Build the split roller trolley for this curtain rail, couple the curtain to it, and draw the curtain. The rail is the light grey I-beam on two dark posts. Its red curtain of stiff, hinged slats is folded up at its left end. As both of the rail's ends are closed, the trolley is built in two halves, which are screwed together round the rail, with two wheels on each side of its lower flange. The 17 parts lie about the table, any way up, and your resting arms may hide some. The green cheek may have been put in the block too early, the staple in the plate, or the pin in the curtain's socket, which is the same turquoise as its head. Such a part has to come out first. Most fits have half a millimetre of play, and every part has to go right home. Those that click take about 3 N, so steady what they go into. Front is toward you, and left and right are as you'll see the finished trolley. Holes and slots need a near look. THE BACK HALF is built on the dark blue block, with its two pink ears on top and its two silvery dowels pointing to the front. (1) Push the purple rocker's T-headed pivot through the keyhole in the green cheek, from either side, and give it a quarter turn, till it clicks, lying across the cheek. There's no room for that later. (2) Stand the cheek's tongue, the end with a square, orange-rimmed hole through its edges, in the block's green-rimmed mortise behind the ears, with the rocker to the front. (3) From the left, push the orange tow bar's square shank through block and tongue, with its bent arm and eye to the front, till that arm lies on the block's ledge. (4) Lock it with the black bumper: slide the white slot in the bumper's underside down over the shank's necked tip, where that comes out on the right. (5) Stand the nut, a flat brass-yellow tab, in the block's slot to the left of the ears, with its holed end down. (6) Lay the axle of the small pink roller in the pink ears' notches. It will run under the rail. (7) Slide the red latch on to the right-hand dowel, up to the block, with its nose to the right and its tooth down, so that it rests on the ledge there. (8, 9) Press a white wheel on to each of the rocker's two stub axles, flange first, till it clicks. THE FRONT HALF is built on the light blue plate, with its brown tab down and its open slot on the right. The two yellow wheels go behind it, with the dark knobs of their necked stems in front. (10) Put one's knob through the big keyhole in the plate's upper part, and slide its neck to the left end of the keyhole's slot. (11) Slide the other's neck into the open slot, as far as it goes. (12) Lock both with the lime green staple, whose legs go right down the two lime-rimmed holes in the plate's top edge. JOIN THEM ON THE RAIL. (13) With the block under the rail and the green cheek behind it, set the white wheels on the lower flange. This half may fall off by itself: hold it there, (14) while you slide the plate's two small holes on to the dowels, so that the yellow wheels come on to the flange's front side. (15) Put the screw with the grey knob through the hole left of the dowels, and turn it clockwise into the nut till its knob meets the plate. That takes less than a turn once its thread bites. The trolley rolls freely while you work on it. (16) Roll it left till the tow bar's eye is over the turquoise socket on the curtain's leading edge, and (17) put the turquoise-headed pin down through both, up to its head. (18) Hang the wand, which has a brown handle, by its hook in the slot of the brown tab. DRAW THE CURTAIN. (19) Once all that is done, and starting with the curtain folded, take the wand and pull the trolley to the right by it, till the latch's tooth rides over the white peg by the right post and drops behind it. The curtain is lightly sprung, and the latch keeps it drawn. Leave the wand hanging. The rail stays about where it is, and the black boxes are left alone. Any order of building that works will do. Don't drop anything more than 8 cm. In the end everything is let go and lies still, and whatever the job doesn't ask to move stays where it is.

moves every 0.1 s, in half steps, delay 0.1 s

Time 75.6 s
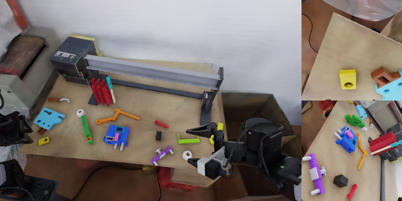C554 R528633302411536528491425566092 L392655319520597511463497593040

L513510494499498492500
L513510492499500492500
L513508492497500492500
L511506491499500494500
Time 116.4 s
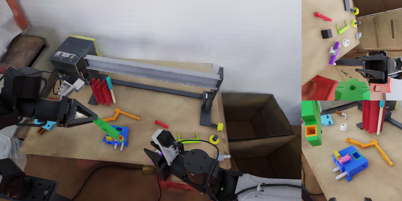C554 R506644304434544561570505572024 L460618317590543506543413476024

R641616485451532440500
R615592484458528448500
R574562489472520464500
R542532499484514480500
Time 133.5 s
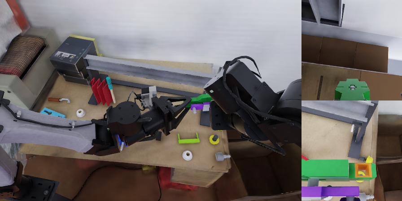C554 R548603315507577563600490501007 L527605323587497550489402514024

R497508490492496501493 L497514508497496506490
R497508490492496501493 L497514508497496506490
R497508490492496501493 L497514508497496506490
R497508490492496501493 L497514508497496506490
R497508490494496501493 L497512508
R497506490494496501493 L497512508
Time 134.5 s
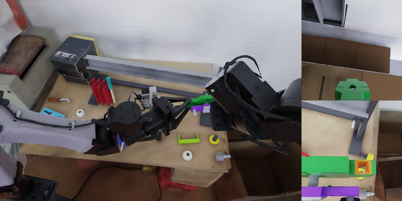C554 R548604314506580560600491502007 L527606323587500550491401515024

L497504506
L498502504
L498502504
L497502506
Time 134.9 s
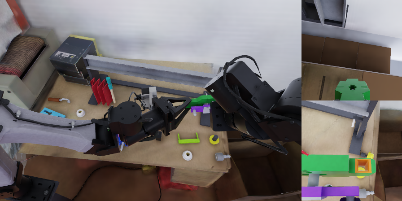C554 R548605314506580560600491502007 L527607323587500550491401515024

L498502504
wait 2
R499500510504500502493
R496500518506500503493
R495504524508500503493
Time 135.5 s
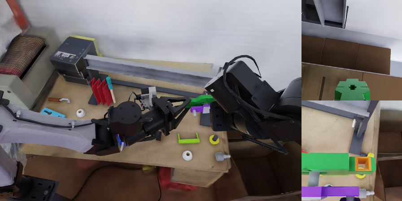C554 R548604315506580560600491503007 L527607324586500551491401515024

R494506530509502505493
R495504540511504505493
R498504550514506504493 L502502496
R501504555514510504493 L503504494
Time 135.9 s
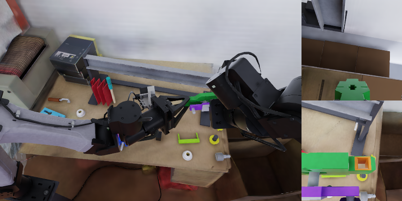C554 R547605318504579561600493504007 L526606325585500553491401514024

R505502557514512502493 L505502491502506500490
R506500547514512502493 L505502489502506500490
R506496535512510501493 L505500489502506498490
R508494529512510501493 L506498485502508498490
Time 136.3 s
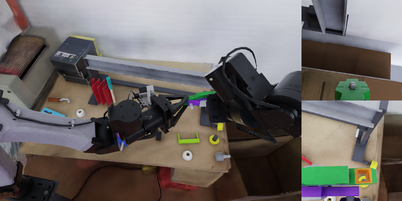C554 R547606321504579561600493503007 L526607326584501554492401515024

R508494529512510501493 L506498485502508498490
R508494529512510501493 L506498485502508498490
R508494529512510501493 L506498487502506498490
R507494527514512502493 L506498487500506498490
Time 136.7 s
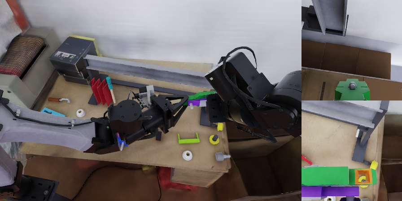C554 R546606321503580561600493504007 L526607326584501554492401514024

R507494527514512502493 L506498487500506498490
R507494525512512501493 L508498485500508498490
R507494525512512501493 L508498485500508498490
R507494523512512499493 L508498485500508498490
R509494523512512499493 L508498483500508498490
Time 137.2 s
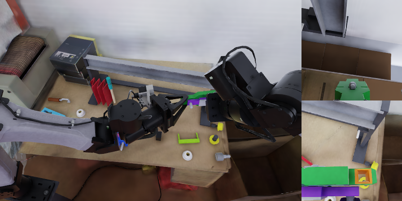C554 R546606321503579561600493504007 L526607327584501554492401514024

R509494521512510499493 L508496483500508496490
R509492521512512499493 L508498483500508498490
R497496524511512524493 L508498483500508498490
R485498526510512548493 L508498483500508498490
R483500522511514562493 L508496481500508496490
R486490516510516570493 L513486475501510494490
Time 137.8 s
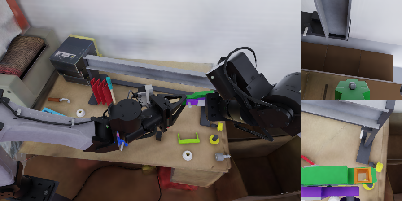C554 R545610322493580560600507502007 L525609328583503555494401514024

R488484515511516572493 L513480473501510492490
R488482517509516572493 L513480473501510492490
R486482514509518572493 L513480473501510492490
R486480516507518571493 L513482475501508492490
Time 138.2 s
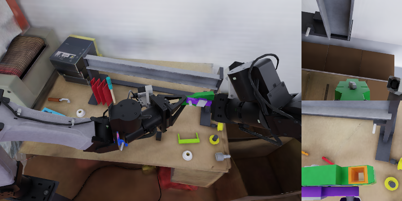C554 R545612322476577559595531499007 L525609328584503555494401514024

R486478516507520571493 L513480475501508492490
R486478516505520573493 L513480475501508492490
R486476516507520571493 L513480475501508492490
R486474516505520573493 L513480475501508492490
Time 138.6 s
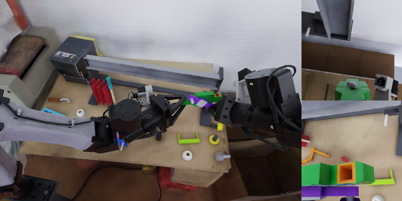C554 R544614322458569560583555494007 L525609328584503555494401514024

R486472518505518573493 L513480475501508492490
R486470518505518573493 L513480475501508490490
R488468519505518573493 L513480475501508492490
R488466519503518573493 L513480475501510492490
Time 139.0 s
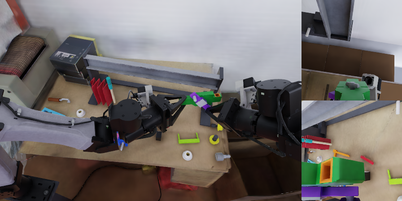C554 R541616321442554561562578490007 L525609328583503555494401514024

R490466517503518573493 L513480473501510492490
R490466515501520573493 L513480473501510492490
R492466513501520573493 L516480472501510492490
R494466513499518570493 L516480470501510492490
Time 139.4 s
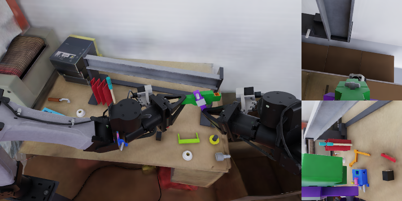C554 R539617322433539563540591487007 L525609328583503555494401515024

R496464514499518570493 L516480470501510492490
R497464512497518570493 L516480470501512492490
R497464512499516570493 L516480470501512492490
R496464514502516569493 L516482472501510492490
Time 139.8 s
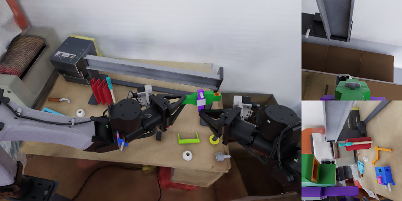C554 R536617321427519566510598483007 L525609328583503555494401515024

R499482512500514552493 L516482472503510492490
R503498508496512534493 L516482470503510492490
R507500509496512520493 L516482470503512492490
R509500507497512512493 L516482468503512492490
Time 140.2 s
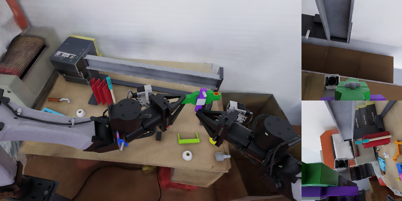C554 R535616322426508566494598482007 L524609328583503556493401515024

R517500508497510490493 L516482468501512492490
R525504509498508469493 L516484468501512494490
R525504509498508469493 L516484468501512494490
R521506507497508475493 L516486468501512494490
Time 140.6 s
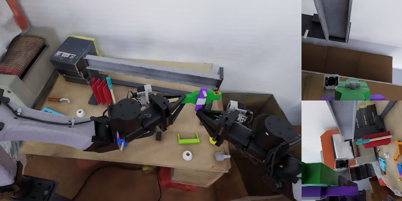C554 R535616322426513566501598482007 L524608328583501556492401514024

R519508508498508486493 L516488470502512496490
R517508508497508490493 L516488468502512496490
R517508508497508492493 L516488468502512496490
R517506508495508493493 L516488468500512496490
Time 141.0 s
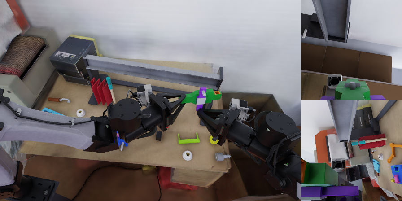C554 R536616322426514566504598483007 L524608328583502556492401514024

R517506508495508493493 L516488470500512496490
R517506508495508495493 L516488468501512494490
R517504508495508495493 L516486468503512494490
R517504508497508496493 L516486468503512494490
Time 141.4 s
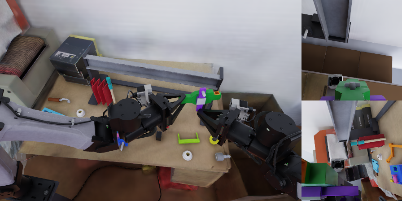C554 R536616322427515566504598483009 L524609328583502556493401515024

R508502503498504498493 L508494485500506498490
R498500500500500500493 L500502500500500500490
R498500500500500500519
R500500500500500500519
R498500500500500500515
R497502496 L504490499
R495502495 L504490499
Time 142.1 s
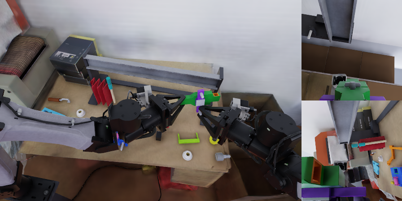C554 R536616322427514567504599483025 L524610328583503556494401515024

R495502495 L504490499
R495502495 L504490499
R495502495 L504490499
R497502496 L504490499
R497502496 L504490499
R497502496 L502490498
R497502496 L502492498
R496502498 L502492500
L502492498
L502492498
L502492500
L502492498
L502492500
L502492500
L502492500
L502492500
L502492498
L500494500
L500494500
L500494498
L500494498
L500494500
L500496500
L500496498
L500496498
R500504498
R503504494
R505504491
R512504483
R517504478496498500500
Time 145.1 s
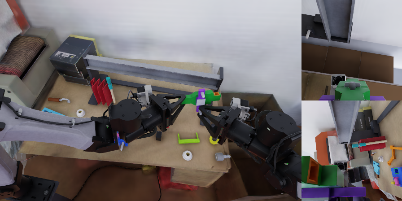C554 R536615322427514567504599484025 L525609328583502556493401514024

R522504470
R526512469494496497500 L498504504
R528514471496498498500 L495510509
R528516471 L492514513497496506490
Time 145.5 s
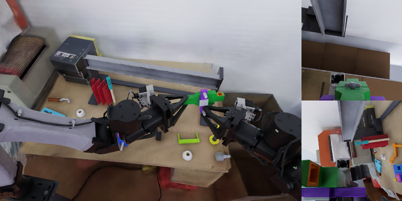C554 R540612320428513568503599485025 L526607326585500553491401514024

R519516480500500498500 L492516515499494506490
R510512487502498500500 L490516517499492506490
R490518501 L490516517499492506490
R474522513 L490514517499492506490
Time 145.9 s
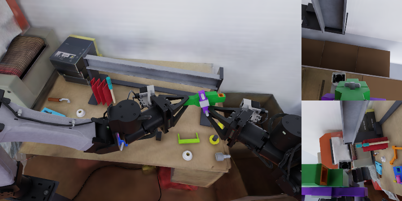C554 R541612320429513569503599485025 L526607326585500552491401514024

R470524514 L490514517499492506490
R472516511500498500500 L493508511500494504490
R483496508 L495502507
R487488506506500501500 L495500505
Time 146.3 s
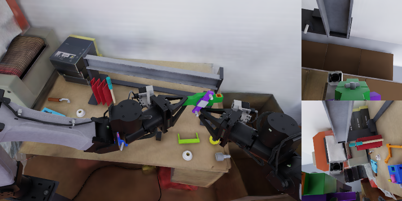C554 R536617321427516566505598481025 L525609327584503554493401515024

R493486505506500501500 L498500504
R498486504506500501500
R500488502506500501500
R500490502
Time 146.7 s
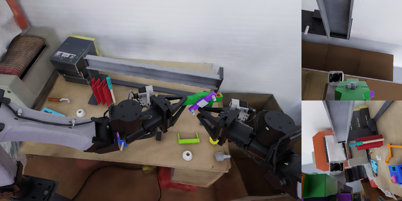C554 R536617322427516566505598481025 L525609327584503555493401515024

R500492500
R500492500
R500492500
R500492500
R500492500
R500494500
R500494500
R500496500
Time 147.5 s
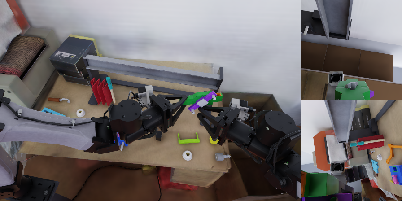C554 R536616322427515566504598482025 L525609327584502555493401515024

hold
hold
L498504500
L498504500
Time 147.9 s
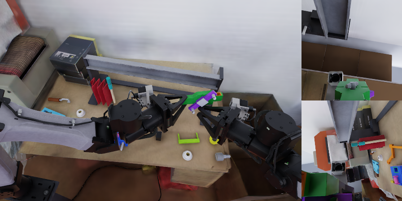C554 R536616322427515567504598483025 L525608327584501555492401514024

L500504500
L500504500
L500504500
L500504500
L500504500
L500504500
L500504500
L500504500
L500504500
L494514503501500512490
L489522509503498523490
L476532513506498537490
L464538518508498549490
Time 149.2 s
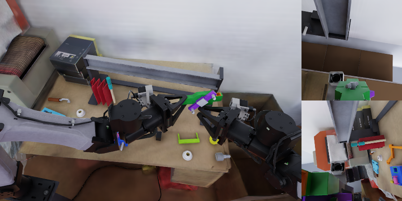C554 R536616322427515567505598483025 L524609328583506556499401513024

L443540523510496564490
L429534523513498570490
R500510498 L403510520517502575490
R500512498494500499500 L385494520518504579490
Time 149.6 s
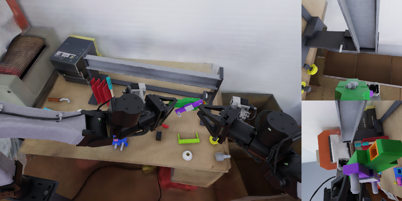C554 R536614322427512567503599486025 L512618332574534559536407508024

R500514498494500497500 L374494511516506583490
R500512498494500497500 L371502504513510588490
R500512498494500499500 L370508496511512590490
R500512498494500499500 L366508493509514590490
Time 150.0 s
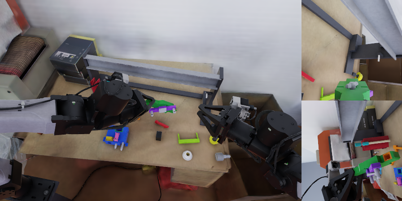C554 R536614322427512567503599486025 L496621333558557558569428502024

R500510498 L368510490507516590490
R500510498 L370510490505516589490
R500508500 L380510489501518589490
R500506500 L388512490499518589490
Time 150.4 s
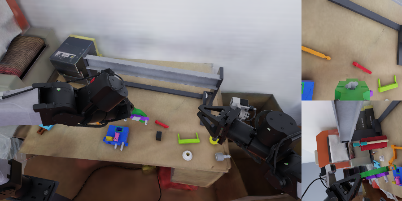C554 R536615322427513567504599485025 L479626330534578553593465493024

R500504500 L420512498499516576490
L447520504498514564490
L467526508499508544490
L477520509501502526490
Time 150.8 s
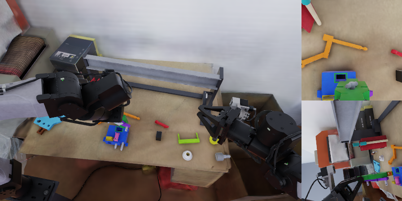C554 R536615322427513567504599484025 L471629329513587548599494484024

L483506510504498513490
L486498512505496507490
L488498513505496507490
L488498513505496507490
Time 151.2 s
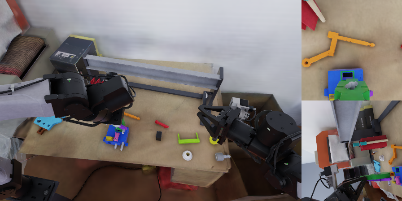C554 R536615322427513567503599484025 L471630329511587548598497483024

L488498513505494507490
L488498513505494507490
L489498511503496506490
L493498507
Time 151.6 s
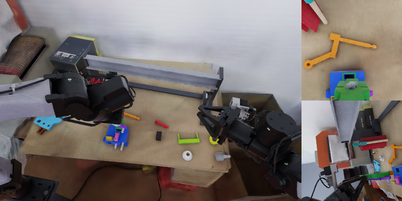C554 R536615322427514567504599484025 L470631330509586549599499484024

L498496504
L502494502
L504494500
L504494500
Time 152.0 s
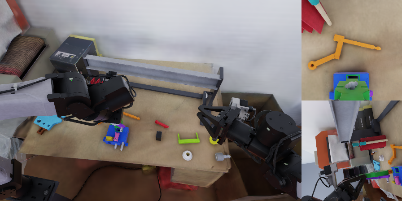C554 R536615322427514567504599484025 L469630331508586550599500484024

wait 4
L502508500500498498490
L504516500500496496490
L502522500500494498490
L500528500498494500490
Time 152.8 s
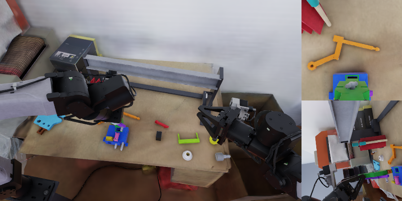C554 R536616322427514567504599484025 L470630331508586550599500485024

L498530500
L498530500
L498524500
L500520500
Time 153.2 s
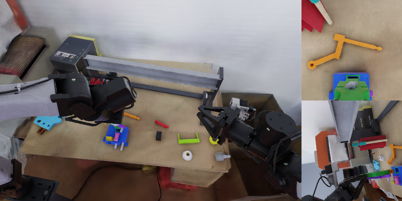C554 R536616322427514567504599484025 L469632331506587550599501486024

L500518500
L500518500
L500512500
L502506500
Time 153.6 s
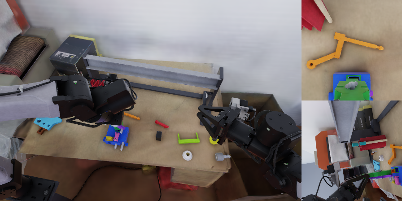C554 R536616322427514567504599484025 L469634331506587549599501487024

hold
hold
hold
hold
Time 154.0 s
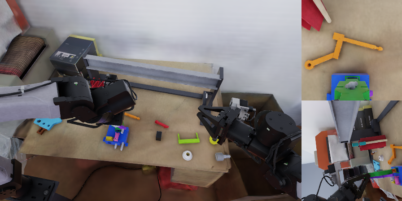C554 R536616322427514567504599484025 L469634331507587550599500487024

hold
L500504500
L502508500500500502490
L502514500498500504490
L502518502497500506490
L502514500
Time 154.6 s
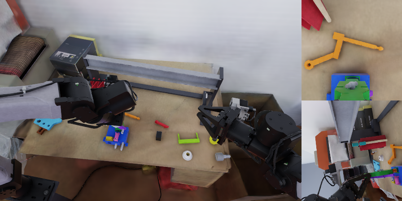C554 R536616322427514567504599484025 L470636331505587549599501487024

L500508500
L498502500
L498500500
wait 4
L502504500500500498490
L506510501502500496490
L506516501
